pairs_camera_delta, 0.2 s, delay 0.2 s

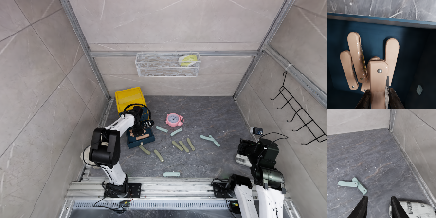R 430 170 700, 23 -31 92, 97 19 -17, 33. L -172 166 921, -1 52 85, 41 78 -47, 24. Camera 875, -1 -65 -76

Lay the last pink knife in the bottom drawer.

R: position x=+0 y=+0 z=+0 grip=+1 | L: position x=+5 y=+2 z=+3 rotation rx=+1.4 ry=+1.6 rz=+0.1 grip=-13
